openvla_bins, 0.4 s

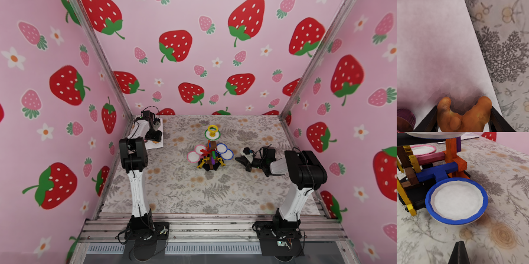R 235 165 965, -83 -8 56, 44 -71 55, 0. L -282 50 1069, 6 42 91, 98 15 -14, 55. Camera 886, -1 -63 -78

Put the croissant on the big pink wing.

128 128 128 128 128 128 0 151 128 101 128 152 158 138
